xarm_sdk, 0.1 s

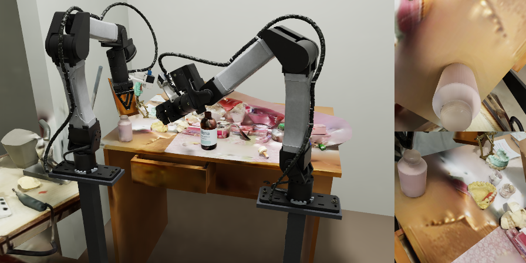R 194 108 153, 63 65 -43, 77 -59 24, 85. L 260 291 137, 7 -9 -99, -82 -57 0, 47. Camera -869 -266 549, 89 24 -39, 26 -97 0
right.set_servo_cartesian([194.1, 107.7, 153.2, 150.9, -60.2, 78.6])
right.set_gripper_position(771)
left.set_servo_cartesian([259.8, 290.9, 136.8, -179.8, -6.7, -55.2])
left.set_gripper_position(432)

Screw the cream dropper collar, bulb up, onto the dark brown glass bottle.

right.set_servo_cartesian([190.9, 63.5, 160.8, 148.8, -55.0, 80.1])
left.set_servo_cartesian([265.0, 288.1, 142.0, -178.6, -9.4, -49.3])
left.set_gripper_position(439)
